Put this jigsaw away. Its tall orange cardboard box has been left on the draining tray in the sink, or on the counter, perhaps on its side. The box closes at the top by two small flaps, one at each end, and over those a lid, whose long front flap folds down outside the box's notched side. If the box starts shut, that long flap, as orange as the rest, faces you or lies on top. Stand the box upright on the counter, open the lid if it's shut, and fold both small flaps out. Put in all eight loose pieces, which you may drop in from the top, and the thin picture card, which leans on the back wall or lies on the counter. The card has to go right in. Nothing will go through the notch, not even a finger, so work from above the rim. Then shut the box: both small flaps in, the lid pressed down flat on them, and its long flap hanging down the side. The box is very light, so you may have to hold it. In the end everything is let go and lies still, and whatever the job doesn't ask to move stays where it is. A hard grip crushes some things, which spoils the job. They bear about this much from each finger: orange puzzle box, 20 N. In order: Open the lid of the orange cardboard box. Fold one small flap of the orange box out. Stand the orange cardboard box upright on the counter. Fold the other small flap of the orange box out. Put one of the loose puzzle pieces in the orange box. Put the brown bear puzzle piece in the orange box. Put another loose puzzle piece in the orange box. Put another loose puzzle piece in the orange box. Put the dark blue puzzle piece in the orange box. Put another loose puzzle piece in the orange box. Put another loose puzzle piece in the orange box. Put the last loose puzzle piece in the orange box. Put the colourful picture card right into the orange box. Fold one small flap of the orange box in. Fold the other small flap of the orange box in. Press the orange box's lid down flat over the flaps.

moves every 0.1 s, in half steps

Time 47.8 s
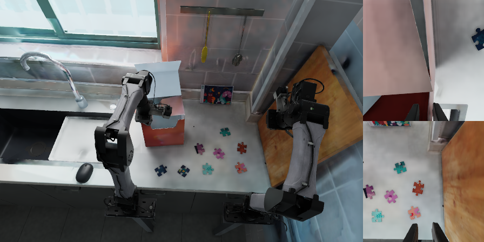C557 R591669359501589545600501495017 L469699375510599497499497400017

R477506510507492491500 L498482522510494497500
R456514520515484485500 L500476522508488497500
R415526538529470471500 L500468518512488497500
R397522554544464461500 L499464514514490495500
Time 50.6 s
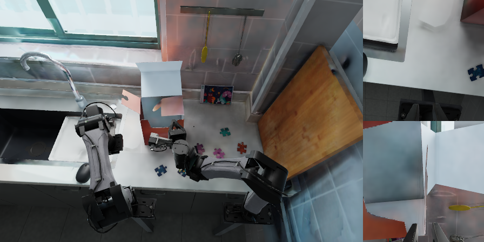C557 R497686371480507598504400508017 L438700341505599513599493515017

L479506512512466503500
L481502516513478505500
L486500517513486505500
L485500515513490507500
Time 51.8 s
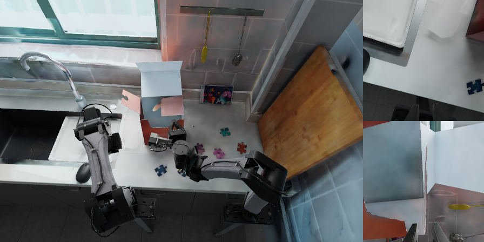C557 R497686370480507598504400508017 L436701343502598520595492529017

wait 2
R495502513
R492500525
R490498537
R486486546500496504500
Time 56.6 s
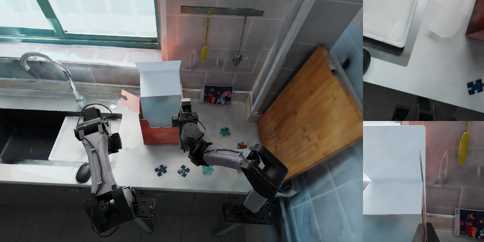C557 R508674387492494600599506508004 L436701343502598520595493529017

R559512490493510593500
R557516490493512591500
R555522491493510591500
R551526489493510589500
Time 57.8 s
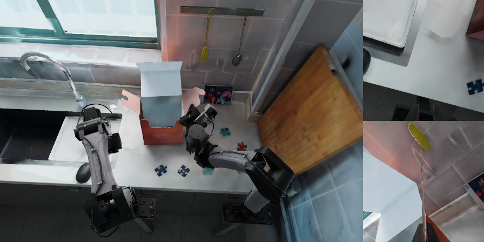C557 R517677386502497600575566501004 L436701343502598520595493529017

R506500495
R502504498
R500506500
R498504500
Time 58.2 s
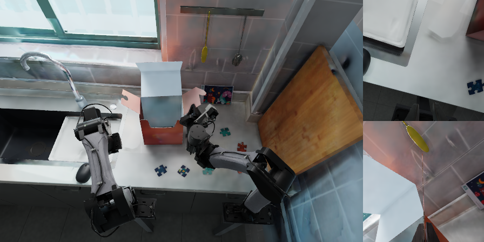C557 R518677386503497600575566500004 L436701343502598520595493529017

hold
hold
hold
hold
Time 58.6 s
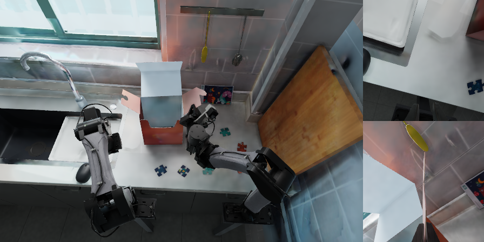C557 R518677386503498600575566499004 L436701343502598520595493529017

hold
R498500500502500500521 L500500500500500500540
R498500500500500500521 L500500500500500500540
R498500500500500500512 L500500500500500500538
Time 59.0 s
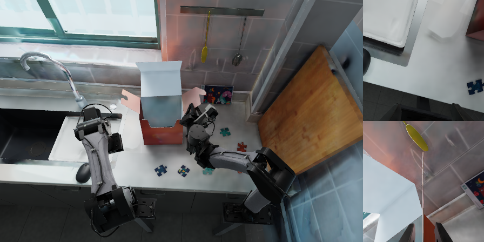C557 R518678386503498600575566499024 L436701343502598520595493529056

L500500500500500500518
L500500500500500500510
hold
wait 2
L504512504501504512500
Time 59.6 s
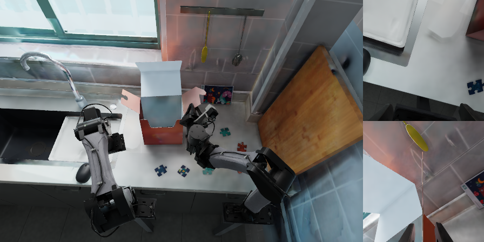C557 R518678386503498600575566499024 L436701343501598520596493529073

L509526507502506522500
R498500482 L518540522512512543500
R498500464 L518544542528512558500
R501502448 L522532564548508564500
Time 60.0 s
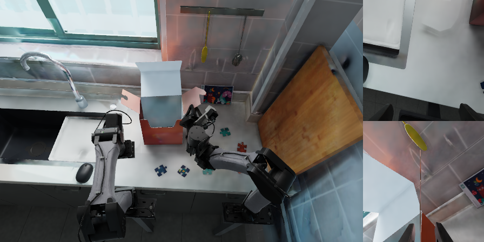C557 R518679383503498600576565498024 L443710342487597522599511512073

R500498438 L524516580564500560500
R502492438 L539488593581496548500
R504492439 L554470595592494535500
R519504448499496494500 L577450587600494516500
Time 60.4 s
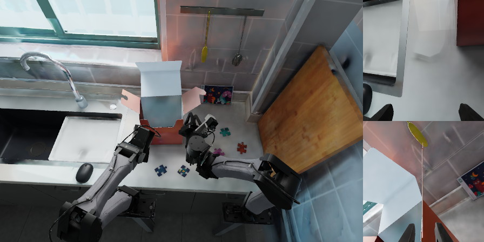C557 R517679374502499600576565499024 L453715350470581551594533504073

R534514454495488486500 L596434577603494502500
R559548466481480472500 L617420561599496484500
R566584473467470455500 L629414546594498471500
R573622489451468447500 L635420527579498462500
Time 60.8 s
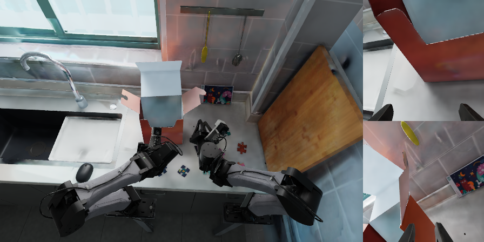C557 R529683368497506600582557499024 L474708356480555581596529505073

R572650497438468440500 L638428513566500457500
R574658499428472443500 L643438504548500455500
R582662496420474446500 L651438503535500452500
R593648489415480454500 L660456508517500452500
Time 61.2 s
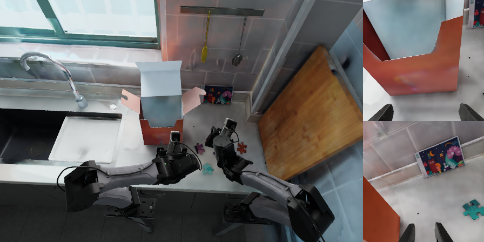C557 R546703371498538592594533488024 L496704354493543590599516500073

R601630484412486462500 L660482510500500458500
R603596482413490474500 L647522520475496466500
R603574482414492484500 L641554526455494470500
R602566476411492491500 L613578529435492476500
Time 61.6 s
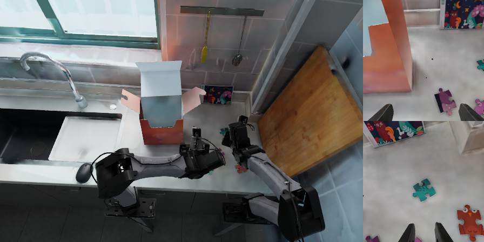C557 R565715371508568573596515475024 L518705357499550586600504499073

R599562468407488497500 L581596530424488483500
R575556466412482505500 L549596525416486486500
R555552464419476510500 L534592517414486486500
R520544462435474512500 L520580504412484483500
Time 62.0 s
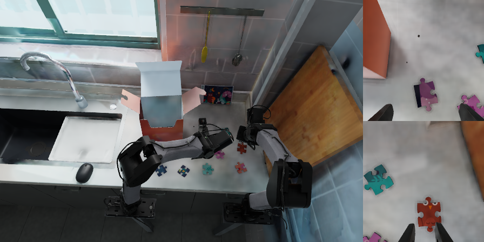C557 R584723371510593535596501470024 L528719365499581559600496507073

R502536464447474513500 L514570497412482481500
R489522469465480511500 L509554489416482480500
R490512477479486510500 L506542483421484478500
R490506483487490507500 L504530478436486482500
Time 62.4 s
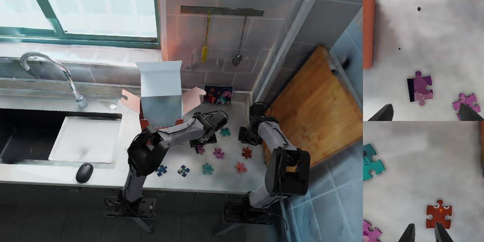C557 R584726369506597522597500478024 L529725368504595530598490518073

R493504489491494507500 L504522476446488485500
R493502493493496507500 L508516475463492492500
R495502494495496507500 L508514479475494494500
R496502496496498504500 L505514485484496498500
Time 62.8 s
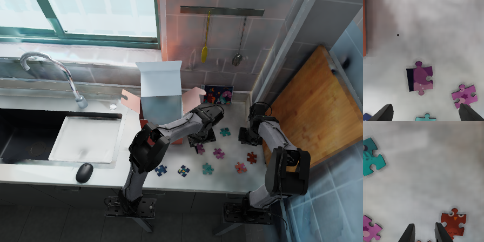C557 R583726367503598520598501480024 L529726366510599512597488523073

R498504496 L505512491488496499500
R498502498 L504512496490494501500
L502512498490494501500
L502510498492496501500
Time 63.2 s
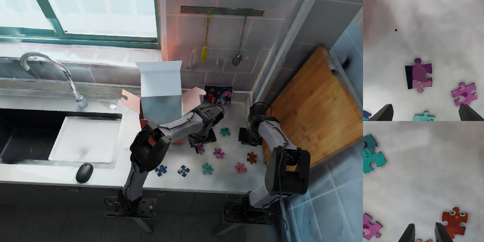C557 R583726367502598519598502480024 L530727365510599509596488524073

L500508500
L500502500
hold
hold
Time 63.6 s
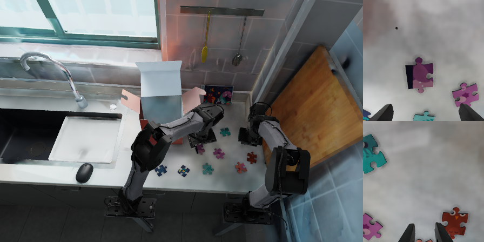C557 R583726367502598519598502480024 L530728365510599507596489525073

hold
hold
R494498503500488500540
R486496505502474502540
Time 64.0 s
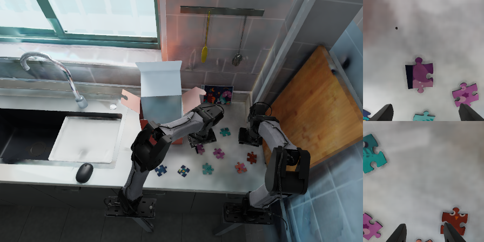C557 R583726367502598519598502482053 L530728365510599507596489525073

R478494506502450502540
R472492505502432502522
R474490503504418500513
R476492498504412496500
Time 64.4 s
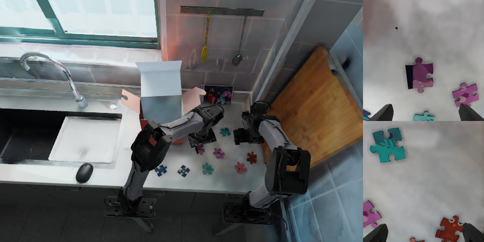C557 R581725368497598520600502507085 L530728365510599507596489525073

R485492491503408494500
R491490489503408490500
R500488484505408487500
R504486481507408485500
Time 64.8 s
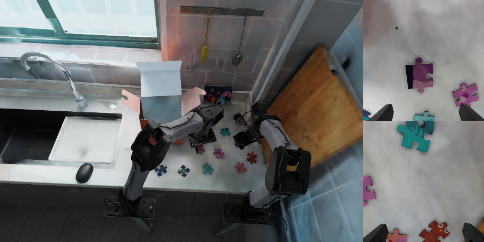C557 R580724367493598518585496552085 L530728365510599507596489525073

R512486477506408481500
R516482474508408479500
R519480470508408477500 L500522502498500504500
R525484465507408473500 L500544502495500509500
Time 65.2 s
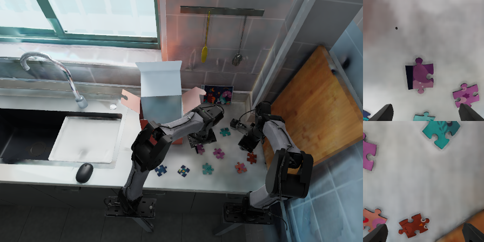C557 R583722366494598520555487582085 L530729365509599506596490525073

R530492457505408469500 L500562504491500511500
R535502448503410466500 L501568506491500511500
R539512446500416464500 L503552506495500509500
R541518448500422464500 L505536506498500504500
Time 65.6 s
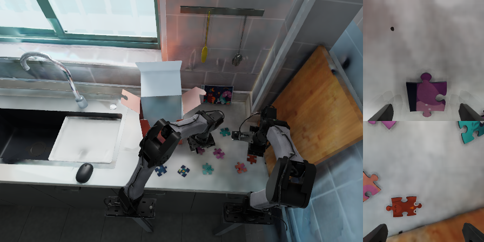C557 R588722360499598520516480597085 L529740364501600499597499526073

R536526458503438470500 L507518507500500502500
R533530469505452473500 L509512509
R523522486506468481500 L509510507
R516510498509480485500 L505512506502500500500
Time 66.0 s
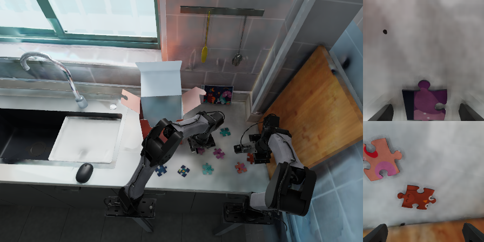C557 R592726354503598519492482598085 L529742365500600498597500526073

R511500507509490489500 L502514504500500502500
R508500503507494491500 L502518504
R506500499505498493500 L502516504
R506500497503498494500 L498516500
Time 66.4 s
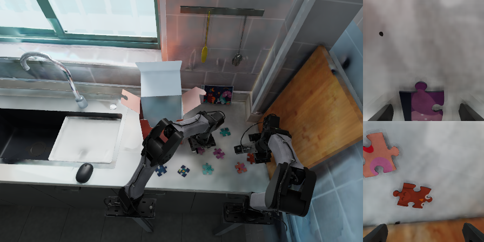C557 R592726355504598521489480597085 L530742365500600499597500526073

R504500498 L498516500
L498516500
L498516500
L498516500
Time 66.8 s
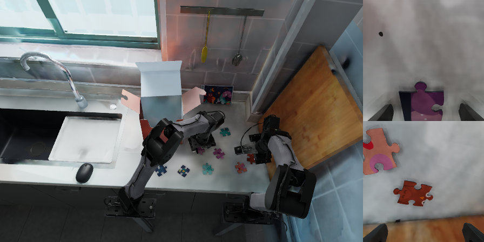C557 R593726355506597522488479597085 L530742365500600499597500526073

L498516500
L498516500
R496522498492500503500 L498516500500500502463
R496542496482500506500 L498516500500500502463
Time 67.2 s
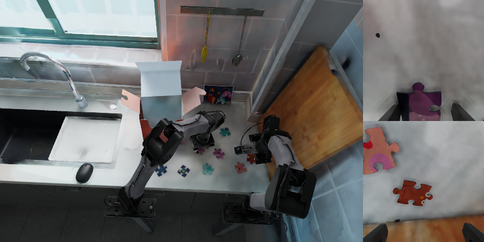C557 R593726355506597522488479597085 L530742366501600499597499526057

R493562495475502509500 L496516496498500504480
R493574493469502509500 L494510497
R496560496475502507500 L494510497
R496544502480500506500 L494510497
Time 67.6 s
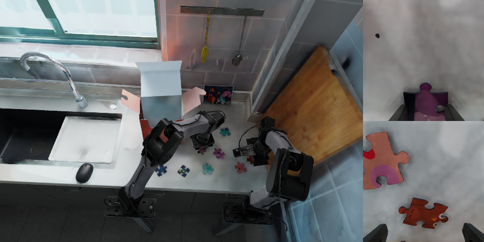C557 R592736353503600509488492599085 L530742366501600499597499526041

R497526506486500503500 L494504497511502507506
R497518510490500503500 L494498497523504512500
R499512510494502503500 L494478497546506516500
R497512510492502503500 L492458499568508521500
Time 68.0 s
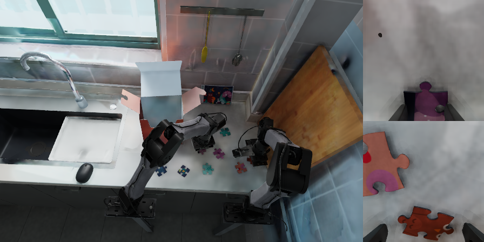C557 R592740353501600503488497599085 L530741365498600509597500525041

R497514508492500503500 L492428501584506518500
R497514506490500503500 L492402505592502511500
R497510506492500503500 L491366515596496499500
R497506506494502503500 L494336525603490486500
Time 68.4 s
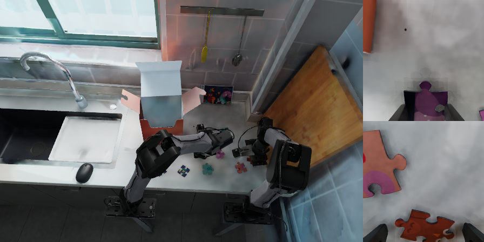C557 R592741353501600502488498599085 L528736361489592538598504519041

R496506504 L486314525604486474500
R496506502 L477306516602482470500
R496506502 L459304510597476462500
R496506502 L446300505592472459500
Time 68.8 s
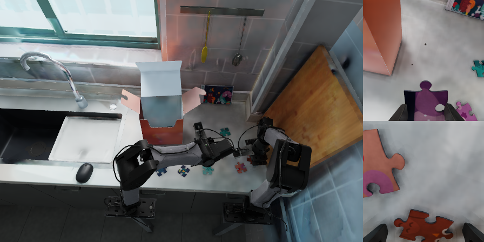C557 R593741354501600501488499599085 L526713361495568573597486520041

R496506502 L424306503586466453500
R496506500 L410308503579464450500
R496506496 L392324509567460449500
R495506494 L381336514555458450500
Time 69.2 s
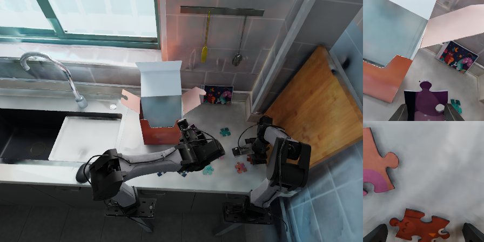C557 R593741355501600501489499599085 L515689362495541591589460523041

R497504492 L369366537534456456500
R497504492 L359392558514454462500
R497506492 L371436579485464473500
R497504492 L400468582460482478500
